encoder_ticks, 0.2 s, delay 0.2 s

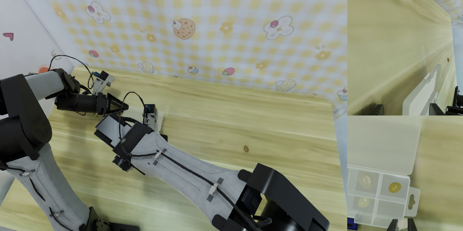R joints 61 119 88 -48 20 55, 260 120 45, 38 -1 -93, 7 -100 3, 12. L joints 25 133 87 -68 59 45, 379 249 35, 18 -86 -47, -22 -51 84, 49. Camera 101 11 615, 41 10 -91, 11 -99 -6
2741,3406,3049,1503,2270,2671,12,2336,3557,3043,1275,2720,2557,49

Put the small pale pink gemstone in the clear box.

2754,3431,3073,1515,2279,2696,0,2336,3557,3043,1275,2720,2557,48
